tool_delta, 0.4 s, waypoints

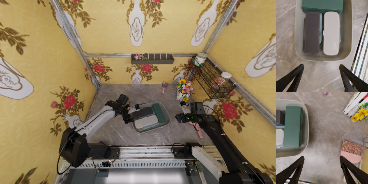R 355 659 300, -8 87 49, 97 -5 24, 89. L -58 658 303, 45 88 13, 30 -2 -95, 89. Camera 800, 0 76 65, 100 1 0

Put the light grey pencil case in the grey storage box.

done
